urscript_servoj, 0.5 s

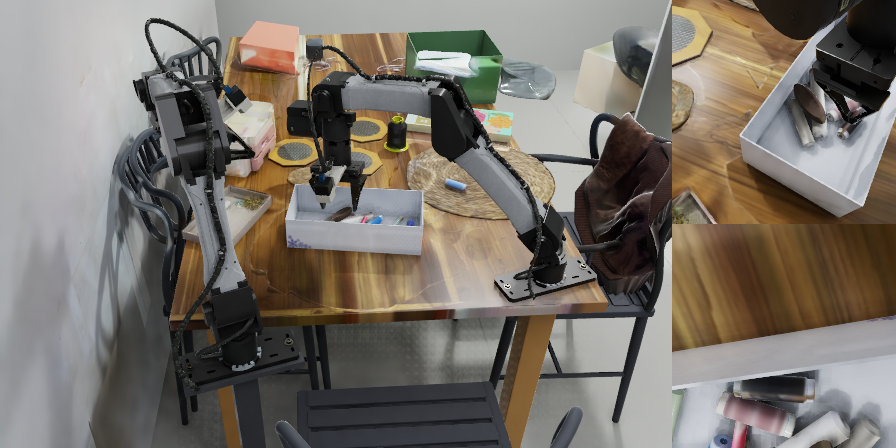R joints 47 138 132 -92 -12 -98, 271 32 93, -23 5 -97, 57 81 -10, 66. L joints 5 111 99 -84 57 91, 359 199 205, 1 -84 -55, -99 -8 10, 20. Camera -790 398 873, 76 -26 -60, -33 -95 -1
servoj([0.8191, 2.4025, 2.3042, -1.5973, -0.2108, -1.7102]) # right
rq_move(73) # right
servoj([0.0840, 1.9369, 1.7222, -1.4693, 0.9892, 1.5834]) # left
rq_move(200) # left

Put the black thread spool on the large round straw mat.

servoj([0.8322, 2.3784, 2.3305, -1.6062, -0.2274, -1.6953]) # right
rq_move(70) # right
rq_move(198) # left
